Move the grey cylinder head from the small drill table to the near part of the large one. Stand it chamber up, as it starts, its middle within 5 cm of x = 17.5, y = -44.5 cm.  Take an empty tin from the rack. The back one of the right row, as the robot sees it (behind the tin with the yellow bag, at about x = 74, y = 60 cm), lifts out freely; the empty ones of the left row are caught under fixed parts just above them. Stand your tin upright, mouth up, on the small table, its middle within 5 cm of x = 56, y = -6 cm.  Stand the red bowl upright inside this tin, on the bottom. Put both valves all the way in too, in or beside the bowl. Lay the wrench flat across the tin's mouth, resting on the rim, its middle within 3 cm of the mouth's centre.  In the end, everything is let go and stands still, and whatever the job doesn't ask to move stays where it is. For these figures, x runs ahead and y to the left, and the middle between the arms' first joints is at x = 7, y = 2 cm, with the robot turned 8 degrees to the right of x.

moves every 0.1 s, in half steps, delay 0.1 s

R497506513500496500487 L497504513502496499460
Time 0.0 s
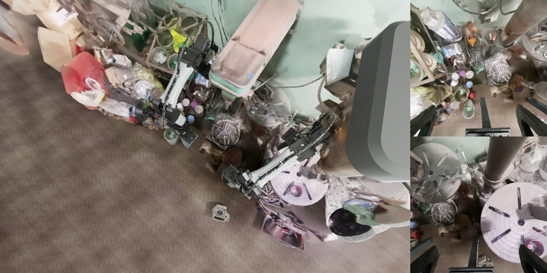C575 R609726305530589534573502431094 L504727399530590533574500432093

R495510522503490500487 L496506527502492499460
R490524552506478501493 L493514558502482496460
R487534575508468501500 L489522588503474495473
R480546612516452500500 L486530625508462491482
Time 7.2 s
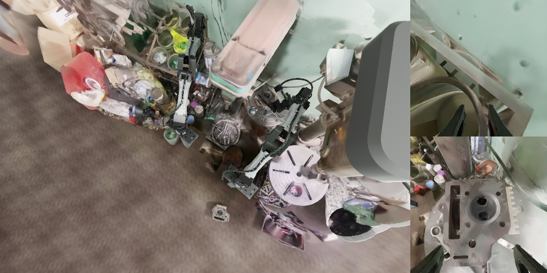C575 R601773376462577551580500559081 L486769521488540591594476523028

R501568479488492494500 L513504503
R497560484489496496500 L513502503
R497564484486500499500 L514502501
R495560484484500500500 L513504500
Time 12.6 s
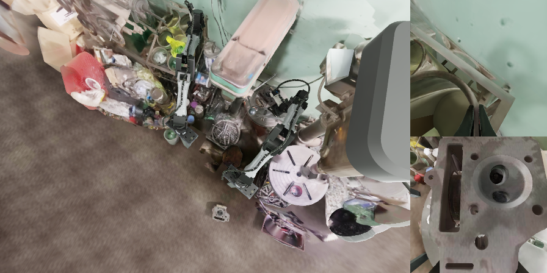C575 R602779372467584543584505555052 L485756514492543590595476520007

R471270503544548500490 L484298417513510503494
R476322458541544500490 L520368388503512500494
R486374426537540501490 L555432365494516499494
R494414410533536499490 L574482350487518497494
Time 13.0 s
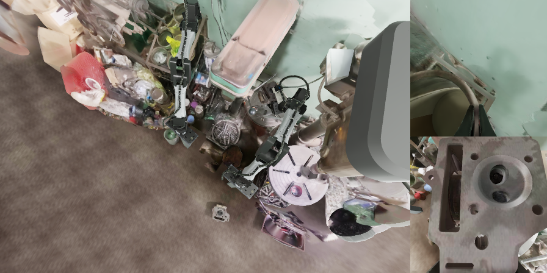C575 R595757363480583552594501534052 L482731500495541591595475517007

R507426407533536496490 L592494350489520496494
R516420412537534488490 L578496352492520496494
R518408418543532483490 L555494352496518498494
R517404419543530480490 L525504353498520501494
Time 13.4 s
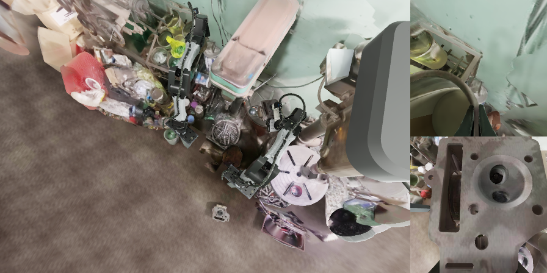C575 R591757338488585551599506513052 L497737473506553585597477507007

R514412416542528482490 L508516357499522506494
R516426412536528484490 L499528362500524510494
R518438411530528486490 L501534368500530513494
R520446420528526487490 L505534373503532513494
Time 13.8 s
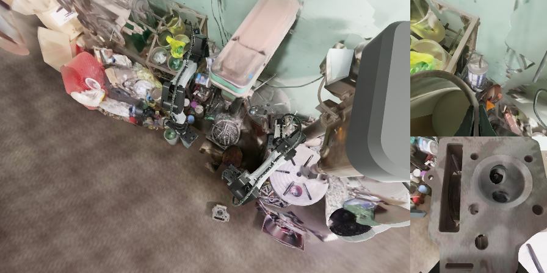C575 R590753315503583555600501492052 L497747446512561578598482499007

R520450427527522486490 L505536373501534514494
R523454430526520484490 L503542371501534514494
R523454430527518483490 L502548369498534517494
R526458430529518482490 L501556365497536518494
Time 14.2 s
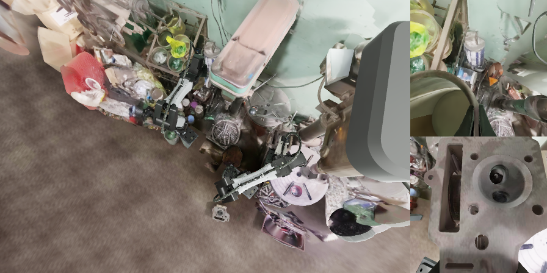C575 R591753294516585550595501468052 L496758422521566572598488483007

R527460432528518480490 L499562362492536519494
R528464433526516479490 L505562357492544519494
R528468433525514477490 L510562353491552518494
R528478436527514476490 L516556355491562515494
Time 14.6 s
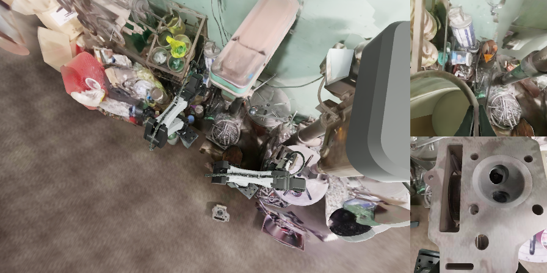C575 R592755275527586544584502445052 L497769398530570564593494463007

R531490436525514474490 L520554357491570515494
R531498446524510473490 L524548362490574513494
R535502454523510471490 L528546364490578513494
R541508474522504470490 L530540365492578509494
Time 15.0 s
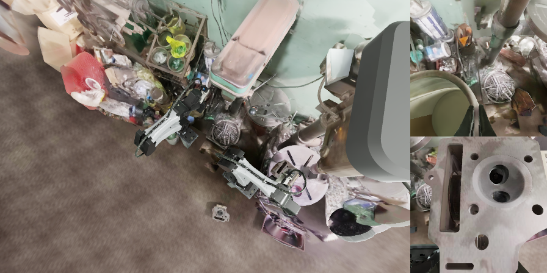C575 R591760259532586539573504432052 L501777375548573548573497432007

R548514487520500468490 L534532367495578507494
R551514500519496466490 L544512374499574498494
R554512503520496468490 L555494383501570494494
R555504504520500468490 L565470403505558483494
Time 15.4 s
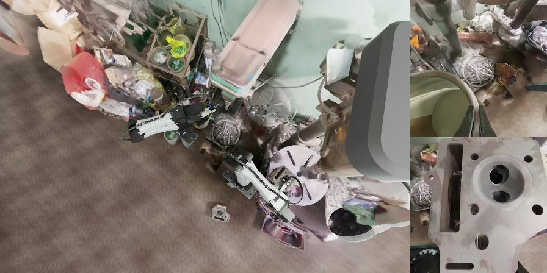C575 R591769254533586539572503431052 L508783351562576517532495405007

R556498506520500468490 L579452420505548475494
R555494507520502468490 L583444438506538472494
R553492508522502470490 L582440446506534469494
R545496507520502476490 L576438457503528469494
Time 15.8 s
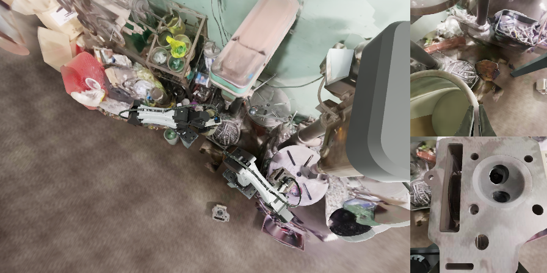C575 R593774253535585539573501431052 L515782337567574497501495400007

R537502504517502483490 L568436460503526469494
R528504500512502490490 L556438470503520472494
R519508498508502494490 L545444476501516476494
R516506497507502497490 L537446485501510479494
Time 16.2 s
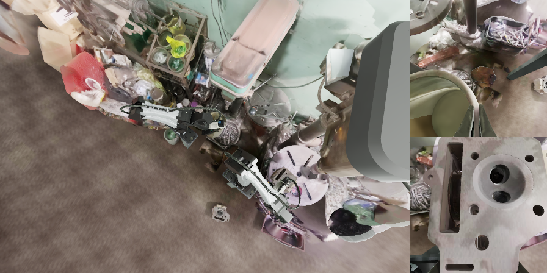C575 R595776253538583541573501431052 L521780332571570491490497401007

R514504499507502497490 L531450490500506482494
R513504497507502497490 L528454493502504483494
R513504497507502497490 L526454494500504484494
R513504497507502497490 L525456495500502484494
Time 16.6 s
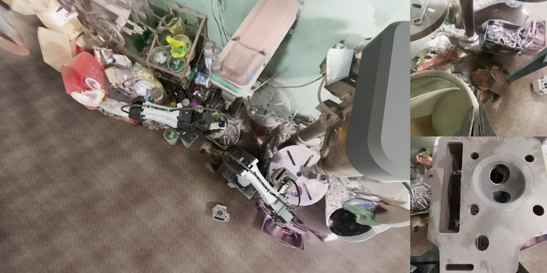C575 R595776253538583541573501431052 L522779331572569489488497401007

R513504497507502497490 L523458497501502486494
R513504497507502497490 L523458497501502486494
R512502498506502498490 L523458497501502486494
R510500500 L523458497501502486494
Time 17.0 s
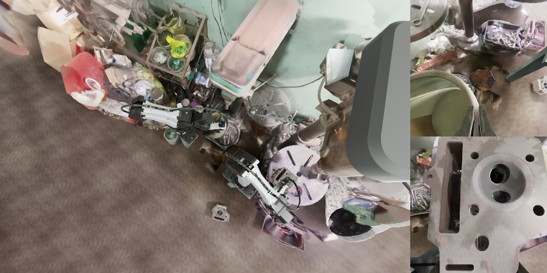C575 R595776253538582542573501432052 L523779331572568489487497401007

R508500501 L523458497501502486494
R507500499 L523458497501502486494
R507500499504502499490 L523458497501502486494
R507500499504502499490 L522460498500502487494
R507500499 L517470499500500490494
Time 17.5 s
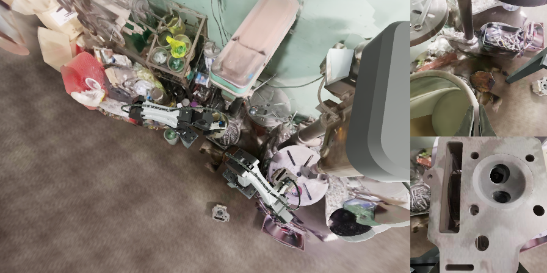C575 R595776253539582542573501432052 L524777330574566488486498401007

R509500498504502499490 L508486501
R507500499504502499490 L503496500
R507500499
R507500499
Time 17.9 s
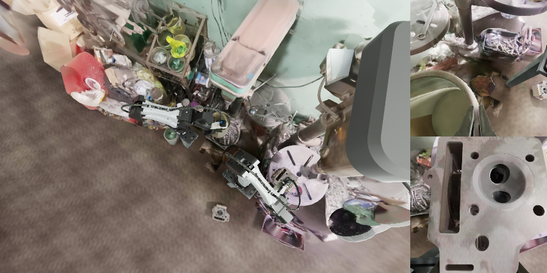C575 R596776253539582542573501432052 L525774330576564488486498401007

R507500499
R517490502508502494490
R528482506511502488490
R529482504511502488490
R528480506511502488490
R521484504508504491490
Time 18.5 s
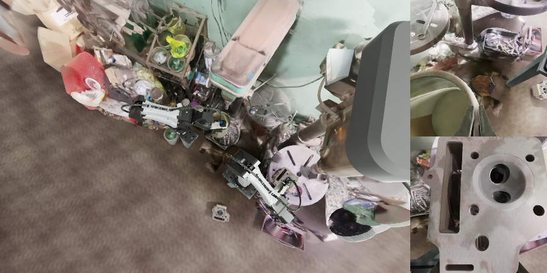C575 R597777253539582543573501432052 L525774330576564488486498401007

R516490500506504495490
R510494500503504497490
R504498499503502500490
R504498499
R504498499
R504496499
R504498499
R504498499
R506498498
R506496498
R504498499
R504498499
R506496498
R506496498
R506496498
R506498498
R506498498503502500530
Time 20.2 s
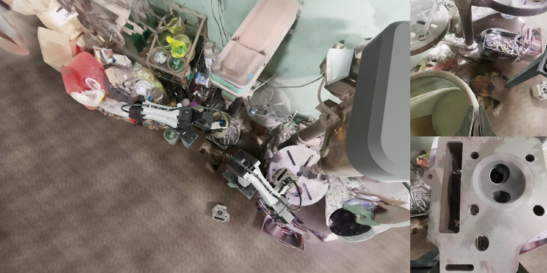C575 R597777253539581543573501432052 L525774330576564488486498401007

R506496498503502500530
R504496499503502500526
R501496502
R500496503
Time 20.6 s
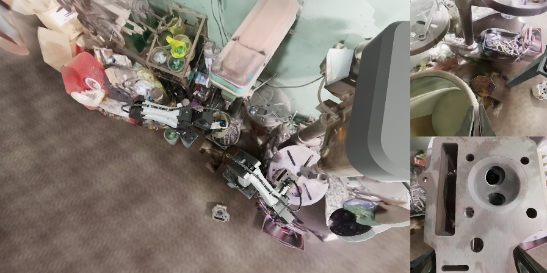C575 R598777252540581542573499431080 L525774330576564488486498401007

R498496504
R498496504
R498496504
R498496504
R498496504
R498496504
R498494504
R498494504
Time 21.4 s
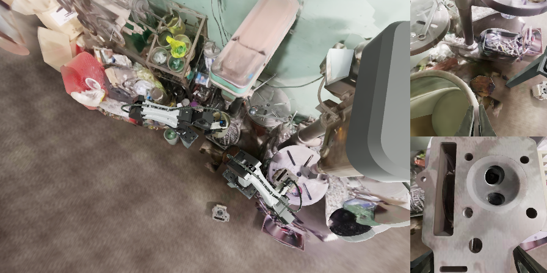C575 R598777252540581542573500431080 L525774330576564488486498401007

R498494504
R498496504
R498496504
R498496504
R498496504
R498496504
R496484501
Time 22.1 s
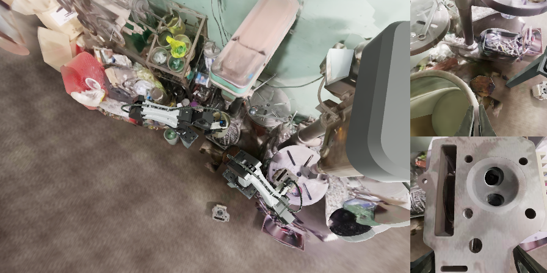C575 R598777252540581543572501431080 L525774330576564488486498401007

R493474498
R491446492
R486426489
R519426472505506509500
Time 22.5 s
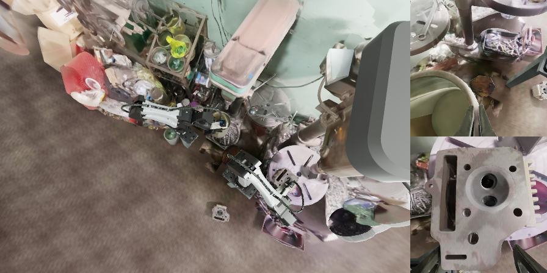C575 R598772251541581542572500430080 L525774330576564488486498401007

R551440461510512518500
R591466447511522527500
R610486439514528533500
R606516447503528536500
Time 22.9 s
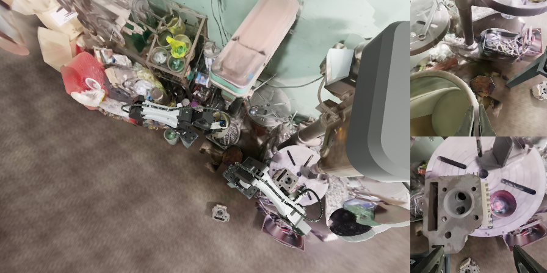C575 R609761244538581544568508427080 L525774330576564488486498401007

R603534452495526535500
R576558477487516534500
R558570486481510531500
R536566494479506525500
